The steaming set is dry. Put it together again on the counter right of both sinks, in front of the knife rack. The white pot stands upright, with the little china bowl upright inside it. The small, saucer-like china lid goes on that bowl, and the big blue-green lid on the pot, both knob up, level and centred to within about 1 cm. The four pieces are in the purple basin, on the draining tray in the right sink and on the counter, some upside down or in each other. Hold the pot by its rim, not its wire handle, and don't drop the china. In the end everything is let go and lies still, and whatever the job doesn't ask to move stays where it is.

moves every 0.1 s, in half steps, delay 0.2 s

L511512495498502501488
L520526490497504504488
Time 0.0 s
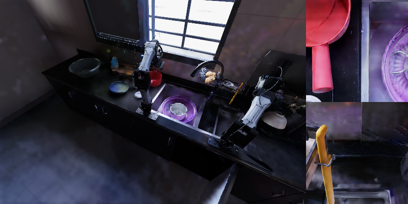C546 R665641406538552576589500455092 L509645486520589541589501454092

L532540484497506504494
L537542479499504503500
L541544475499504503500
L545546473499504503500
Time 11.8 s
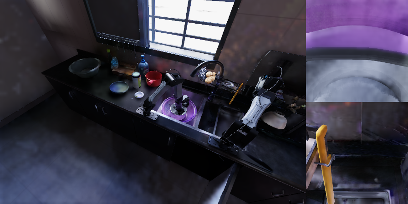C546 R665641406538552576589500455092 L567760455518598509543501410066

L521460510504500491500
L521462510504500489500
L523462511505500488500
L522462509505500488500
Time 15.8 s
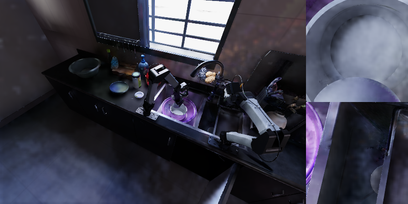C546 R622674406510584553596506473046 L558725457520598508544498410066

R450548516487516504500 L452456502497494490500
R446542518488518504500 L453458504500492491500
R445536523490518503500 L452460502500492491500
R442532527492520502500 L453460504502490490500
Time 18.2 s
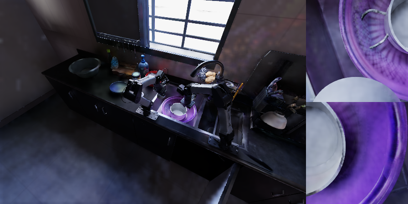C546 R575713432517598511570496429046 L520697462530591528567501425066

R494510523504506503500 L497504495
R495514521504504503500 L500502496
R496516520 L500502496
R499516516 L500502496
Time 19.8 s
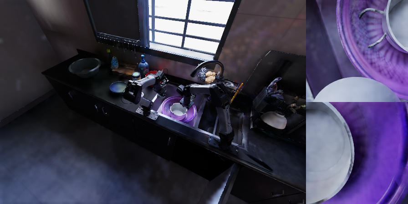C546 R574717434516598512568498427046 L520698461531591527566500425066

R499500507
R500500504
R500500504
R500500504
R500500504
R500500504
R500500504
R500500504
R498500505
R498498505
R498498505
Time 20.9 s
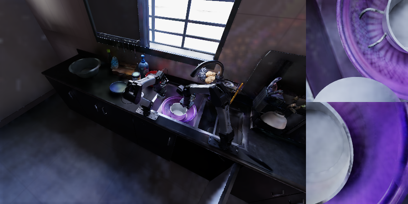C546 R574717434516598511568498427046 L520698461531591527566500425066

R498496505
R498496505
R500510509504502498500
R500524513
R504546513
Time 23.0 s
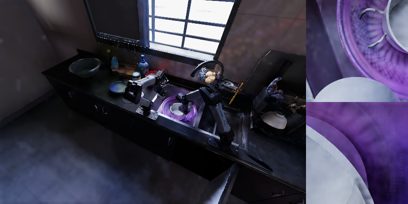C546 R576745442514598514566501425046 L520698461531591527566500425066

R514518484496494496500
R513514485493494495500
R511510486496496496500
R509508487496496496500
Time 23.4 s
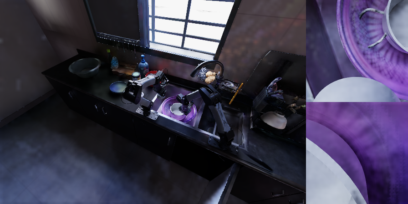C546 R577747442515598514566501425046 L520698461531591527566500425066

R509506487496496496500
R509506487496496496500
R509506487496496496500
R509506487496496496500
R508506489496496496500
R506506490
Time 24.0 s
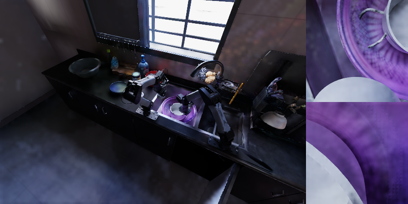C546 R577748442515598514566501425046 L520698461531591527566500425066

R505504493
R504502496
R504502496
R504502496
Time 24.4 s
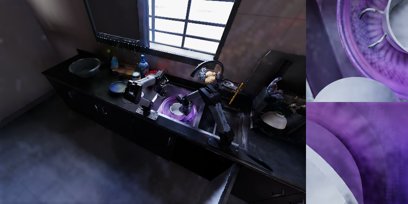C546 R577748441515598513568499426046 L520698461531591527566500425066

R504502496
R504502496
R504502496
R503502496
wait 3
R500500500500500500460
R500500500500500500460
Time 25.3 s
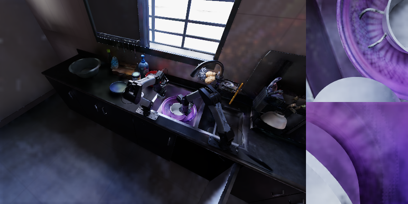C546 R578748441516598513568499426046 L520698461531591527566500425066

R499500498500500500479
R499500498500500500494
R500500500500500500494
R499500498500500500494
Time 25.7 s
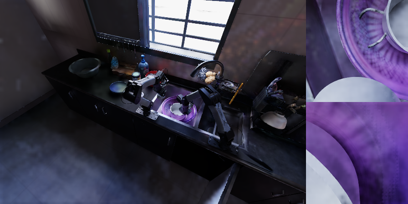C546 R578748441516598513568499426007 L520698461531591527566500425066

R496474496
R492446493501500502494
R484410495504500503494
R472378507511502508494
R462350517517500512494
R454366534526500516494
R451352540530500519494
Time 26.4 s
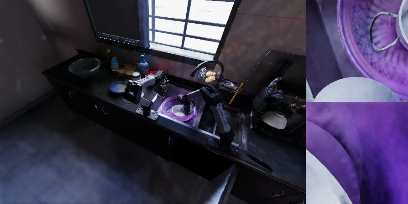C546 R581741433522597503568487428007 L520698461531591527566500425066

R462354519523496515494
R474348497518492513494
R481338480521482516494
R494334461522472518494
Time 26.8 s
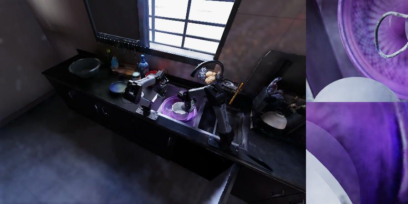C546 R581727430522597503569486429007 L520698461531591527566500425066

R515348441519466515494
R528368435516464514494
R535396445515468513494
R538414456513472513494
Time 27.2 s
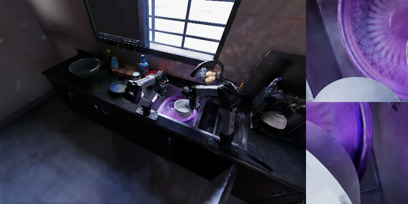C546 R586708420518598509579491439007 L520698461531591527566500425066

R538426465513478513494
R545432469513482513494
R549438469513484513494
R547442470513484513494
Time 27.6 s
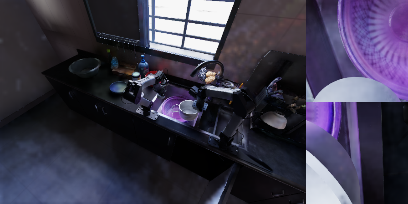C546 R595700410516598511586492449007 L520698461531591527566500425066

R550448470513486513494
R551454472513488513494
R552458474511490513494
R554462473511492513494
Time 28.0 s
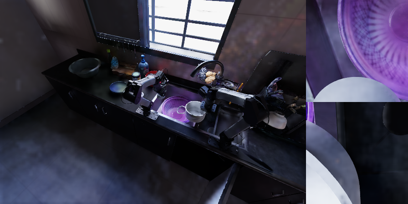C546 R607695403515598513588493453007 L520698461531591527566500425066

R554466473513492512494
R552470474513494513494
R552472474513494512494
R552476474513496512494
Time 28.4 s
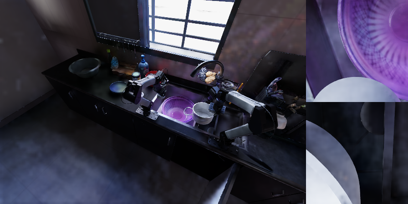C546 R620693396514598512588493452007 L520698461531591527566500425066

R549478473512496510494
R549480473513496509494
R550482475513496509494
R548482476515496508494
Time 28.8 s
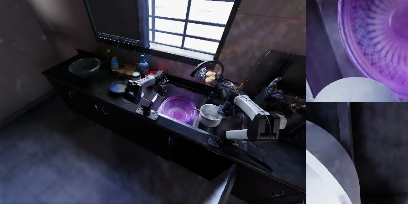C546 R631692390514598511585494448007 L520698461531591527566500425066

R547484474514494506494
R546484475514494506494
R548484476514494506494
R549482478514494506494
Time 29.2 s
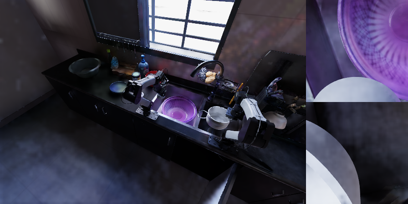C546 R644692382514599509581494442007 L520698461531591527566500425066

R554478482517494503494
R556472487518492500494
R538470505520488499494
R547464508521488494494
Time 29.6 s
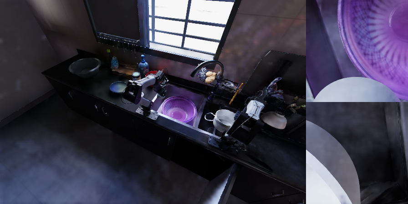C546 R653693374512599507577495437007 L520698461531591527566500425066

R558460504523494493494
R574456492522498491494
R579456487521496489494
R580456485521494487494
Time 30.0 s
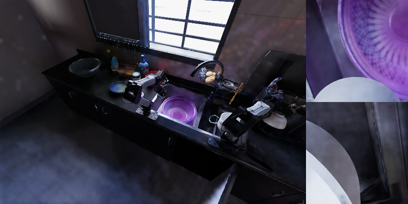C546 R661693366509599505575497434007 L520698461531591527566500425066

R581456484521494485494
R582456481521494485494
R583456478519494484494
R584456476519494484494
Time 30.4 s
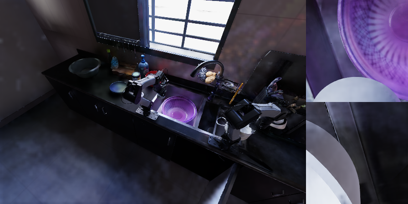C546 R671693357508600506572498431007 L520698461531591527566500425066

R585456473518496482494
R586456470518498482494
R586454470515498481494
R588454470515498481494
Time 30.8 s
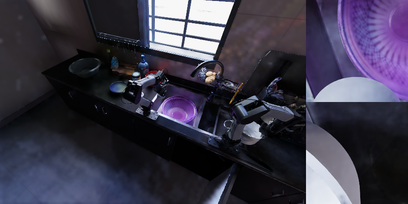C546 R681692348507599507570500429007 L520698461531591527566500425066

R589456469514500479494
R590456466514502479494
R589458467513502480494
R588458465513502480494
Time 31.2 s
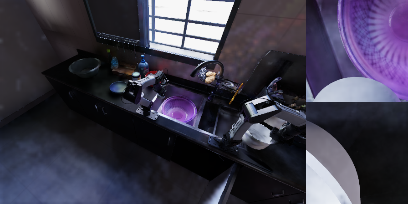C546 R692692339507599508568501426007 L520698461531591527566500425066

R586458466513504482494
R589460464511506481494
R589460464511506481494
R585468469511506481494
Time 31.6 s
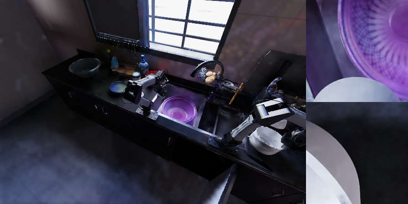C546 R703692330508599508565501424007 L520698461531591527566500425066

R580474469510506479494
R561470487510504479494
R547480496511502481494
R545486500511502481494
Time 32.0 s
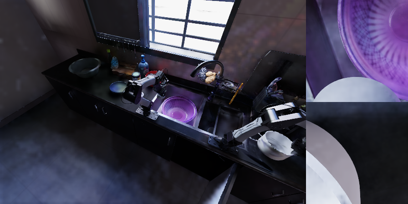C546 R711695322508599508561502421007 L520698461531591527566500425066

R545488500511502481494
R536490504510500484494
R530488512510500484494
R527488513510500484494
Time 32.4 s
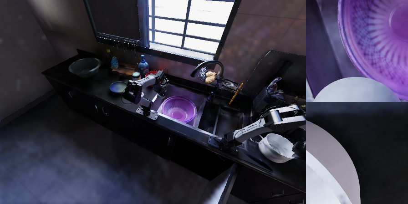C546 R713698321508599509561502421007 L520698461531591527566500425066

R519492515512500487494
R512496519513500491494
R512492519513500491494
R515492517513500489494
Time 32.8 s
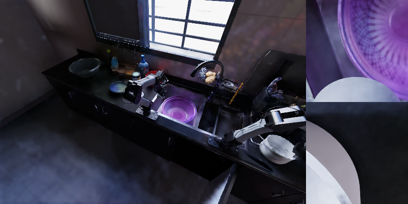C546 R715700320510599508561500421007 L520698461531591527566500425066

R515494517512500487494
R515496517510500488494
R512494514509500491494
R509492513508500494494
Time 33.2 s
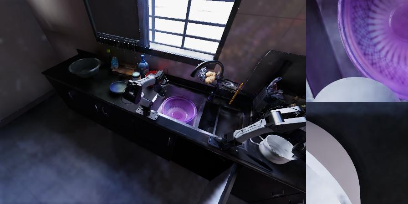C546 R715701320512599510561501421007 L520698461531591527566500425066

R508492512506500495494
R509492513505500493494
R508492512505500493494
R506492513506500495494
R505492511506500495494
R508492512506500495494
R506492513506500495494
R508492512506500495494
R506492513506500495494
R508492512506500495494
R506492513506500495494
R506492513506500495529
R506492513506500495529
R508492512505500493519
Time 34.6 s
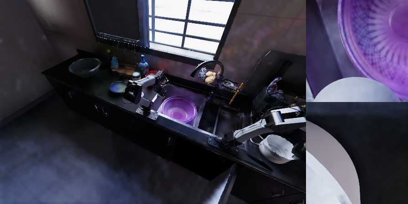C546 R716701321512599511561501421012 L520698461531591527566500425066

R508490512505500493500
R508490512505500493500
R510488511505500493500
R514458515505500488500 L510496497500500496500
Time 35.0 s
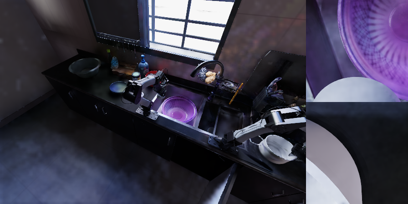C546 R715702321512599511561502421035 L520698461531591527566500425066

R521428519507500483500 L521494494500498491500
R525416519508500480500 L523492493499498489500
R526398521507498474540 L531492487494496483500
R516392528507496474540 L539492480489496479500
